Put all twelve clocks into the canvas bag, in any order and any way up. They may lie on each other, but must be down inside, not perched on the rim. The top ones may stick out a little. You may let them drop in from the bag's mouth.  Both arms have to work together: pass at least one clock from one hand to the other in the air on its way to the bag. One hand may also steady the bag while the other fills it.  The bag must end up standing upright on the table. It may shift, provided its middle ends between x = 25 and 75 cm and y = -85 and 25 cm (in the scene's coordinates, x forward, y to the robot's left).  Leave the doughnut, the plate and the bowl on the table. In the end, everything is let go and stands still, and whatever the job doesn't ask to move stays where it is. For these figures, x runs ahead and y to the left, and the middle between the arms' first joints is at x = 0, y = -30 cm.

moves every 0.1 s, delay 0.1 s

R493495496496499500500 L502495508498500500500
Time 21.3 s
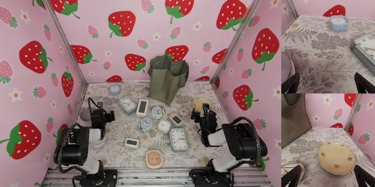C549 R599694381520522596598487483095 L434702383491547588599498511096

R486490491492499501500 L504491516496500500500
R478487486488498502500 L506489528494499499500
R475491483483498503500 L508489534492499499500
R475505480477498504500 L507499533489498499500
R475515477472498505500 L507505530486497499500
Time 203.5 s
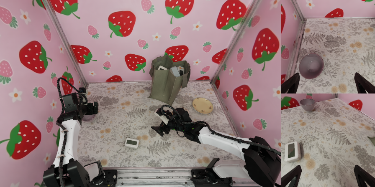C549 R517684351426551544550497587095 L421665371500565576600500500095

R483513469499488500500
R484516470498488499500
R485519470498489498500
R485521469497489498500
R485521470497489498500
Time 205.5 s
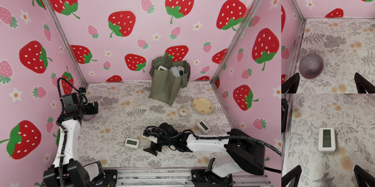C549 R503700328423561517522500598095 L421665371500565576600500500095

R500500497
R500500497
R500501497
R500501497
R500500497
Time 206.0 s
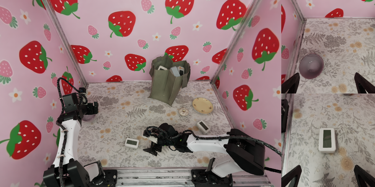C549 R503700328422560517521500598095 L421665371500565576600500500095

hold
hold
hold
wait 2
R491505502
R483511504
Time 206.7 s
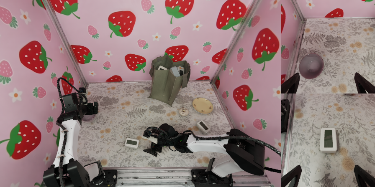C549 R502700327422560516521500598095 L421665371500565576600500500095

R474516507500500500488
R468514512501501501488
R463507516502502503488
R463506517503503504495
R467507516503503504500
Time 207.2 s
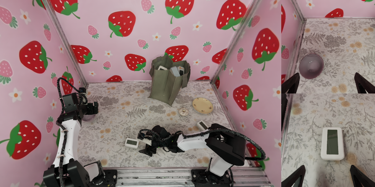C549 R492710328423562513518502598079 L421665371500565576600500500095

R471509515502504503500
R472509514502504502500
R472509514502504502500
R474508513502503502500
R476509513502503502500
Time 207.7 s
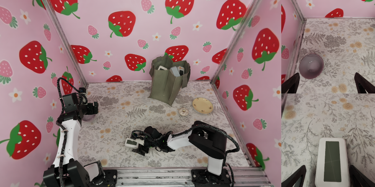C549 R483715330422561513517502598079 L421665371500565576600500500095

R484505511502503501500
R489502509502503501500
R494498508502503501460
R495498508501503501460
R495499507501503501460
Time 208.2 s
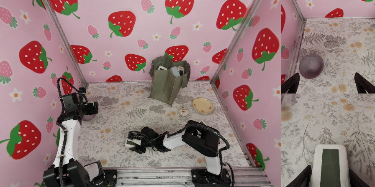C549 R480717331421560514518501598052 L421665371500565576600500500095

R495499507501503500460
R496499507501503500460
R497499505501502500460
R499500502
hold
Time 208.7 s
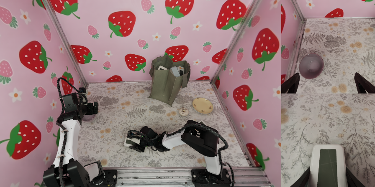C549 R479717333422560516520500598052 L421665371500565576600500500095

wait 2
R503492506500501501490
R506484512501502502490
R512471528503505504490
R518457542505507506490
R522446552507508508490
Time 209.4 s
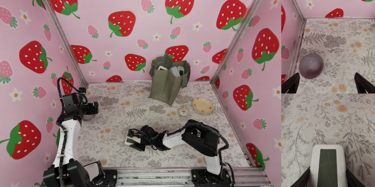C549 R481714339422559521526500597052 L421665371500565576600500500095

R522442553508507509490
R521445549508506508490
R522448546508505508490
R523448545508505507490
R524446546508506507490
